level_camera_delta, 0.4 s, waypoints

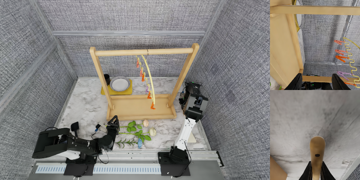R 413 867 492, 0 98 -19, 100 -1 -3, 14. L -127 726 331, 16 3 99, -2 -100 3, 50. Camera 892, 0 78 62, 100 0 0

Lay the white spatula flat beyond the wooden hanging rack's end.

R498507496496498502486 L500500500500500500501
